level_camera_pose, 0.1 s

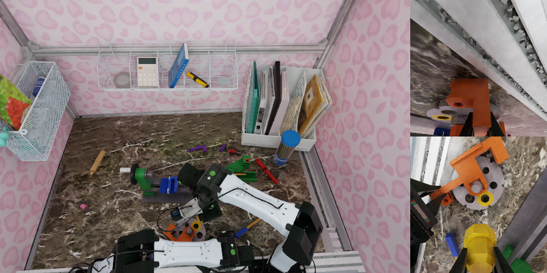R -7 818 250, -13 99 -9, -38 4 92, 28. L -14 939 151, -31 92 23, -61 -1 -79, 14. Camera 979, 0 82 57, 100 0 0
R498704312487599491462504592028 L497735288469592523439499421014

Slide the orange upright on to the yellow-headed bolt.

R495707311491599492440501580000 L497735288469592523439499421000
